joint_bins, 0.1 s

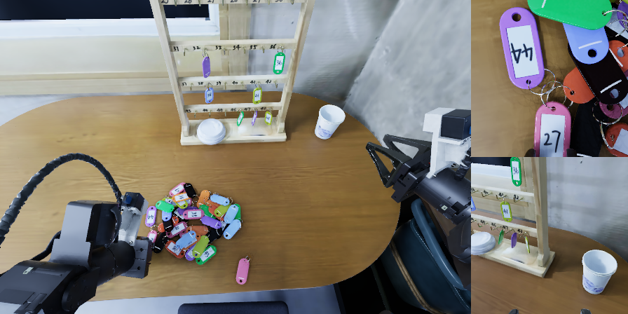R joints -34 56 27 9 -58 -17, 302 -262 220, 89 42 -18, 42 -91 -1, 39. L joints -7 50 15 -30 7 -1, 186 188 16, 41 -16 -90, -15 -98 11, 21. Camera 55 3 548, 56 -2 -83, -2 -100 1

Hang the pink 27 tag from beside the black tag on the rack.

128 128 128 128 128 128 107 128 128 129 128 128 128 45
